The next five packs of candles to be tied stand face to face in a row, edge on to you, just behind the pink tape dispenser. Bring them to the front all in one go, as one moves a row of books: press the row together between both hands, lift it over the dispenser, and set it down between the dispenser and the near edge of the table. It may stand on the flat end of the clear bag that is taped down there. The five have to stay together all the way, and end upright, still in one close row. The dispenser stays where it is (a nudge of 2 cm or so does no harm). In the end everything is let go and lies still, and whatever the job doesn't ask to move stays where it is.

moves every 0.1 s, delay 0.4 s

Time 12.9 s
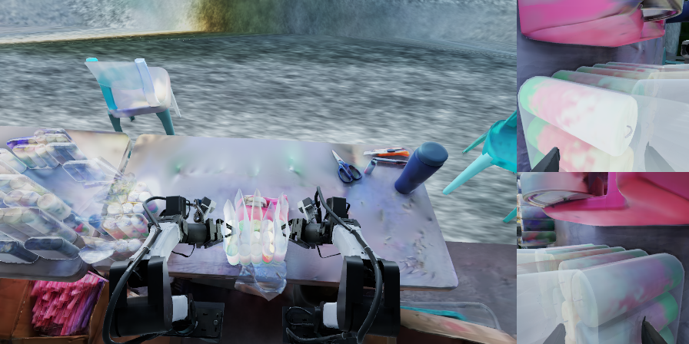C556 R516715336419555522556583500061 L476714335583552520553415500067

R508497493497500500508 L491494501497500501508
R508496497 L491494504
R506495504505500499500 L493495509
R502497505505499499500 L496498507
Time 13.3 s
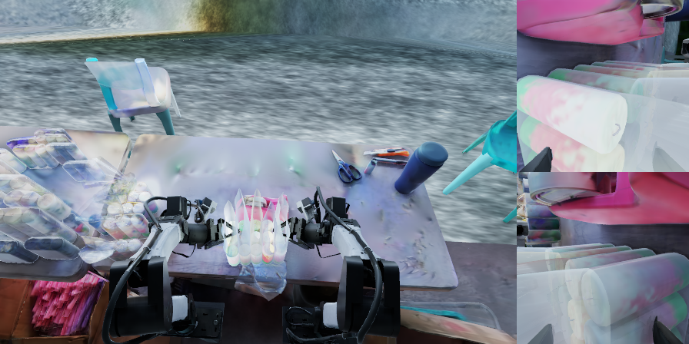C556 R516714336418554521555584500073 L476715335583552519553415502073

R501498502503500500500 L497499505
R501498502 L497499506
R501498502 L497499506
R501498502 L498501505
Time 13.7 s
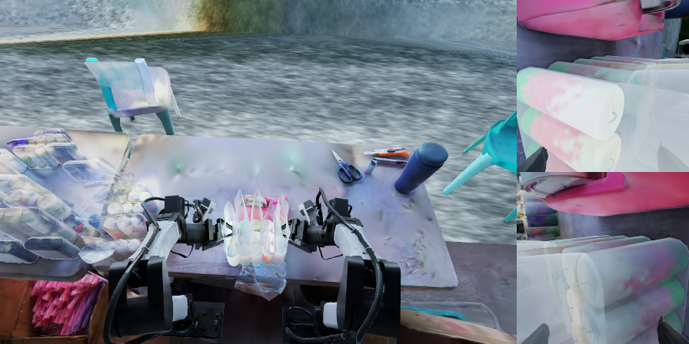C556 R517714334418554519555584496078 L475713334583553517553415502079

R500498501 L498502502
hold
hold
hold
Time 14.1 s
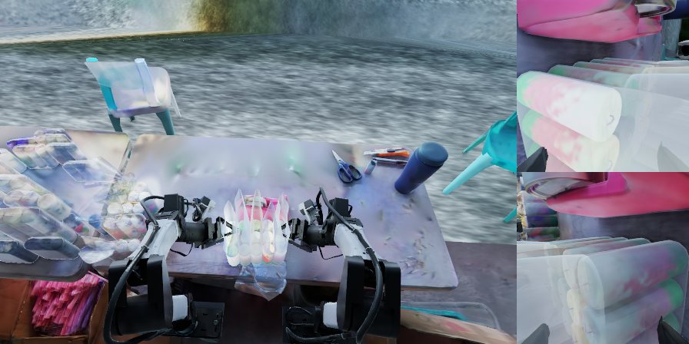C556 R517714334418554519555584497078 L475713335583553518554416502079

hold
hold
R504498499 L495498500
R509497499 L491497500
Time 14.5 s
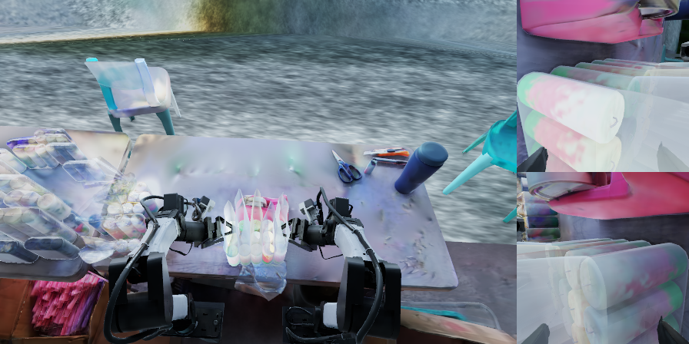C556 R517714335418554520555583498078 L474713335583553517554416503079

R516491500 L484491501
R521485503 L480487502503501500500
R522481504503498499500 L479482504505501500500
R520480504504497499500 L480479504507502500500
R515483504505496499500 L485481503507503501500
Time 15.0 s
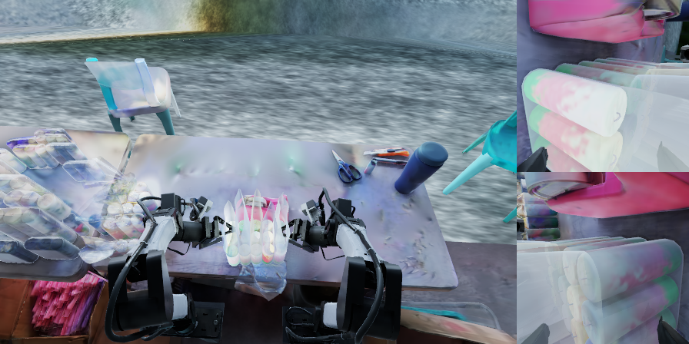C556 R519713334419554520555584496078 L472712335583554517553416506079

R512487504504497499500 L489485504507503501500
R507494503503497499500 L495493502505503501500
R504499503 L498498501503502501500
R502502502
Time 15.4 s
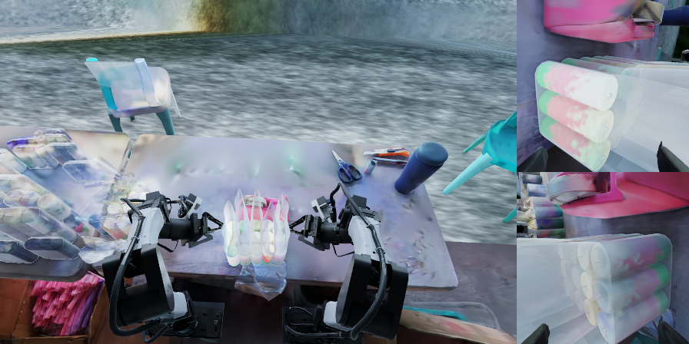C556 R526706334419554521554584495078 L465706335583553518552415508079

R501503501
R501502501
R501502501497500501500
R501502501
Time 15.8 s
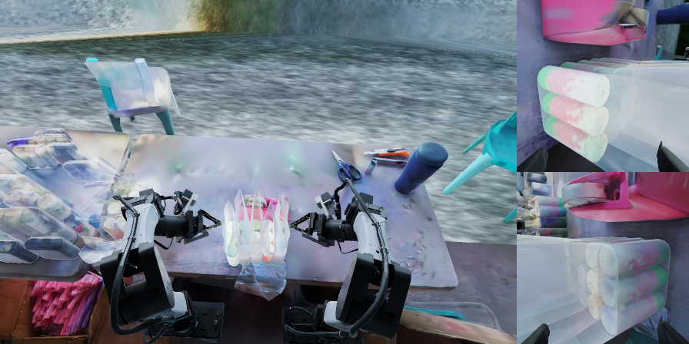C556 R528703335419554522555583501078 L463703335583553518554416503079

hold
hold
hold
hold
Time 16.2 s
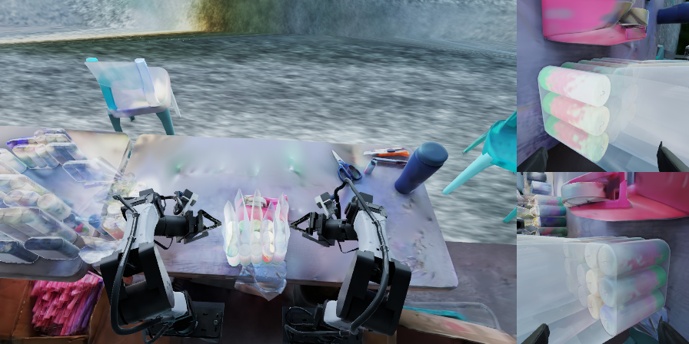C556 R528703335418554520555584500078 L463703335583553518554416503079

hold
hold
hold
hold
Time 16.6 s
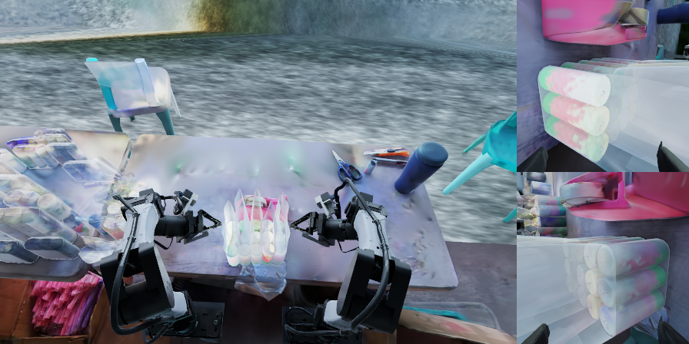C556 R528703335418554520555584499078 L463703335583553518554416503079

hold
hold
hold
hold
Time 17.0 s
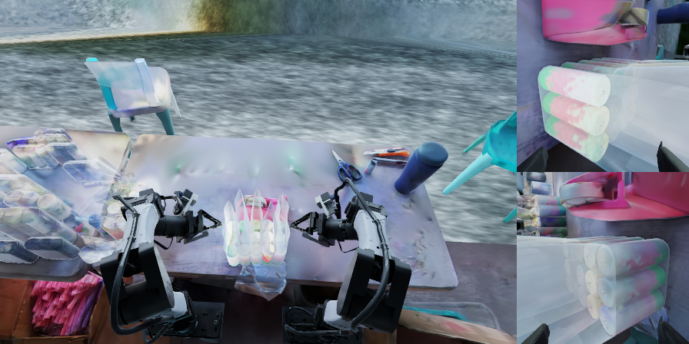C556 R529703335418554520555584499078 L463703335583553518554416503079

hold
hold
hold
hold
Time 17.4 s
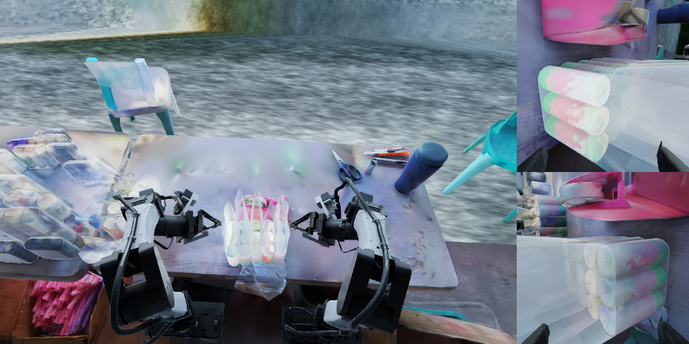C556 R529703335418554520555584499078 L463703335583553518554416503079

done
